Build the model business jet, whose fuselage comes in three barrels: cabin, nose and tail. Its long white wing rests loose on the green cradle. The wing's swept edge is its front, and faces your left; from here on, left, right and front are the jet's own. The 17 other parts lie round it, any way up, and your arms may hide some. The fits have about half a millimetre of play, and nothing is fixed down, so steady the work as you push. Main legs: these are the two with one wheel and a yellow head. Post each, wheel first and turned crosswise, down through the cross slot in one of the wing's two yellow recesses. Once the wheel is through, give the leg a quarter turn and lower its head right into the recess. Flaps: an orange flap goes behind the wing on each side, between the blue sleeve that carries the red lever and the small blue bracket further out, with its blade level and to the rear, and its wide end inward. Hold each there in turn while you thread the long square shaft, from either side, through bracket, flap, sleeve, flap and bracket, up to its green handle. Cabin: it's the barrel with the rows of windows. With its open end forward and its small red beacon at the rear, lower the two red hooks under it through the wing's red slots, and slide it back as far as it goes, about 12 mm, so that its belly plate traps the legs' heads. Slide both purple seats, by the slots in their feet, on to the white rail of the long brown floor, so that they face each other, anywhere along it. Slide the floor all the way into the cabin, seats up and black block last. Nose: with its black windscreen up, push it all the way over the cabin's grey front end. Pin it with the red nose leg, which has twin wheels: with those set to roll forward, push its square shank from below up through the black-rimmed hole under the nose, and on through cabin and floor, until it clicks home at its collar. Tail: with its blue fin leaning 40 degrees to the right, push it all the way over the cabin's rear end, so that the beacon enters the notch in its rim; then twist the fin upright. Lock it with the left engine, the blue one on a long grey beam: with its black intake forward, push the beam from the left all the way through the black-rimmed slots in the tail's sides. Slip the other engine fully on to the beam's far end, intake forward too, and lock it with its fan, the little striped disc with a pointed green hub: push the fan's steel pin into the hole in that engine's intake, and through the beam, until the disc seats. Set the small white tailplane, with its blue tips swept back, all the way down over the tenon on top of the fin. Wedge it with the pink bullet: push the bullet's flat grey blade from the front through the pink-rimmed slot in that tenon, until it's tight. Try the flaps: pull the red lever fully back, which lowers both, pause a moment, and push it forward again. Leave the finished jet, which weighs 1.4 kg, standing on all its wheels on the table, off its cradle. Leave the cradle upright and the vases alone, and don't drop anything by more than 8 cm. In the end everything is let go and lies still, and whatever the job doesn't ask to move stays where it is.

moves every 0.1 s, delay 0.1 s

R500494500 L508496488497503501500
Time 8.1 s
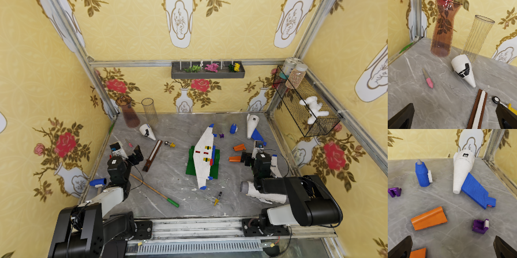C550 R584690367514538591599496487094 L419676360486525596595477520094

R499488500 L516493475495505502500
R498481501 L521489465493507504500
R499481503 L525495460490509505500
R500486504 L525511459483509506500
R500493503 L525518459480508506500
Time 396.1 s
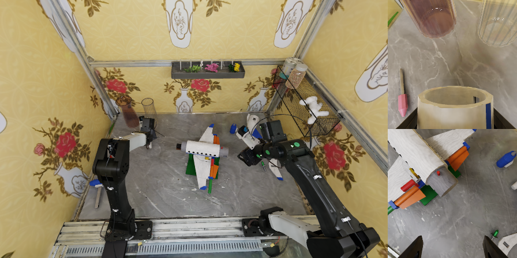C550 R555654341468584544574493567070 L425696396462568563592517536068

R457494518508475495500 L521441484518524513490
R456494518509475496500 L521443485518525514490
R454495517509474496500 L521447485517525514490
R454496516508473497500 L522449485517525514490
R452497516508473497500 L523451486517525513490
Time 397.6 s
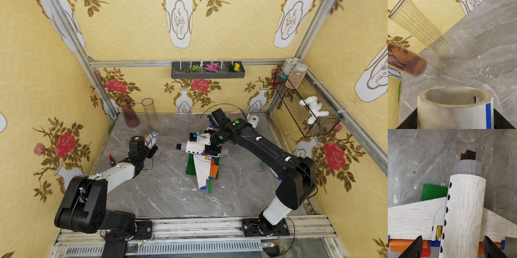C550 R514663353455587521501477597070 L441680374502548587578555468068

R494493499501497502500 L524466490517525511490
R494493499501497502500 L523468492517526512490
R494494499501497502500 L523468493517526512490
R496497498 L524470494518526512490
R498500498 L525471494518527512490
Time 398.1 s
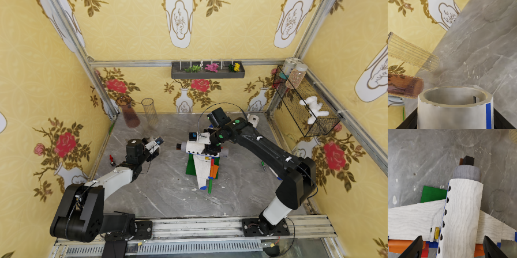C550 R512661353452585521499476597070 L447679371521546586557566451068

L525473495518527512490
L525475496517527512490
L525478498517527512490
L526481500516527512490
L526485503516527512490
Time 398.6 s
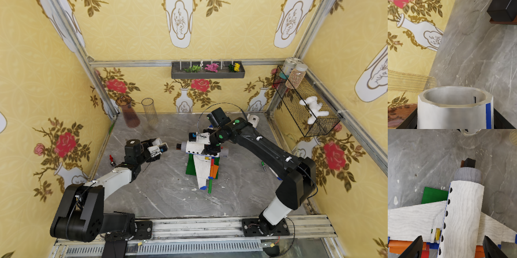C550 R512661353452585521498476597070 L454681368539546580529576442068

L526483505516528512490
L527482506517528512490
L527483506516527511490
L523483504514522508490
L522483501511516504490
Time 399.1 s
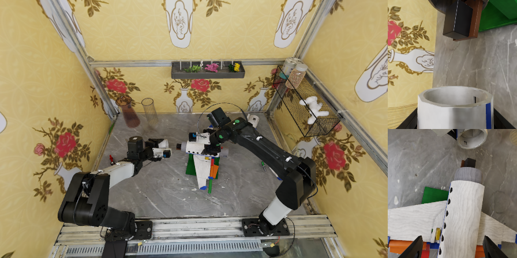C550 R512661352452585520498476597070 L461683371554547570501583444068

L521482498510511502490
L521481499509508500490
L521480499508507499490
L519481501508506499490
L516480502508505499490
